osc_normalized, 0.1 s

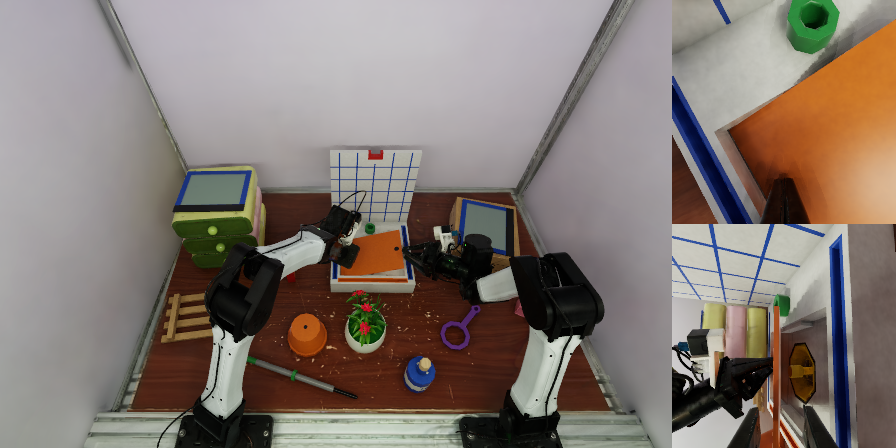R 423 -129 90, 51 82 -27, 1 -32 -95, 28. L 447 42 53, 45 -26 -86, -50 -86 0, 0. Camera -117 54 883, 63 2 -78, 1 -100 -1

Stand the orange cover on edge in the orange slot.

[0.012, 0.024, 0.000, -0.005, 0.001, 0.003, 0.39, 0.000, 0.000, 0.000, 0.000, 0.000, 0.000, 1.00]
